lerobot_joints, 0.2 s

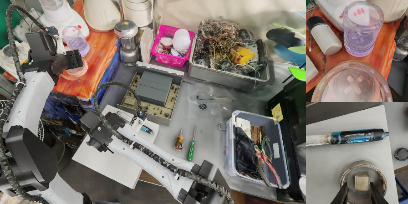R joints 60 121 109 -77 17 91, 248 102 114, 27 -13 -95, -50 -86 -2, 35. L joints 17 109 97 -23 1 -1, 535 391 235, 79 22 -57, 29 -96 3, 80. Camera 84 9 699, 50 4 -86, 9 -100 1
{"right_j1.pos": 60.3, "right_j2.pos": 120.6, "right_j3.pos": 108.8, "right_j4.pos": -77.0, "right_j5.pos": 17.4, "right_j6.pos": 90.6, "right_grip.pos": 37, "left_j1.pos": 17.3, "left_j2.pos": 109.1, "left_j3.pos": 97.4, "left_j4.pos": -22.7, "left_j5.pos": 1.1, "left_j6.pos": -1.1, "left_grip.pos": 86}

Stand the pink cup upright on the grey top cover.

{"right_j1.pos": 57.6, "right_j2.pos": 118.6, "right_j3.pos": 110.8, "right_j4.pos": -83.9, "right_j5.pos": 18.5, "right_j6.pos": 93.0, "right_grip.pos": 38, "left_j1.pos": 17.5, "left_j2.pos": 106.0, "left_j3.pos": 100.5, "left_j4.pos": -28.9, "left_j5.pos": 1.8, "left_j6.pos": -0.8, "left_grip.pos": 42}
